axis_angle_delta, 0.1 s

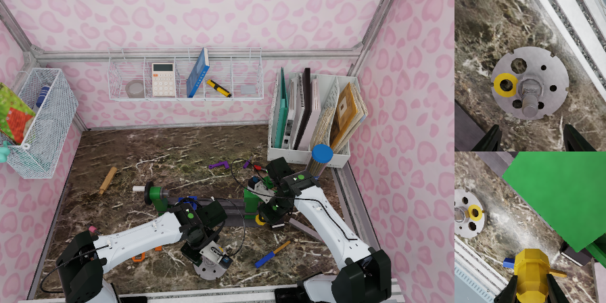R 225 -183 155, 2 29 -96, 61 -76 -22, 28. L 137 13 95, -12 -14 -98, -78 63 1, 60. Camera -88 -45 979, 57 -3 -82, -5 -100 0

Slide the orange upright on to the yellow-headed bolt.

right position: 0.0 0.0 0.0; rotation: 0.51 -0.65 -0.56 0.1; gripper: 0.0
left position: -0.2 3.0 3.3; rotation: -0.05 0.07 1.00 11.6; gripper: 6.0
